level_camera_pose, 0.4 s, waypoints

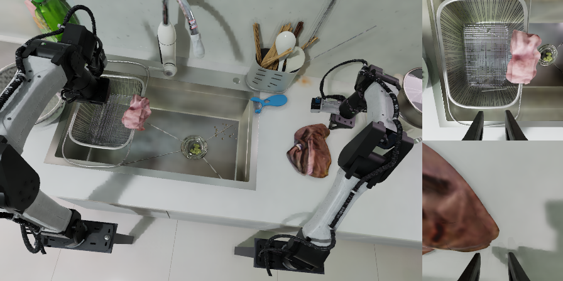R 511 789 405, -1 100 -1, 32 1 95, 31. L -255 668 387, 2 98 21, 99 0 -11, 24. Camera 819, 9 92 38, 100 -10 0
R628697351499600499532501595031 L436667347502598521599500489024

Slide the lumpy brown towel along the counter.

R627701352499600499532501595030
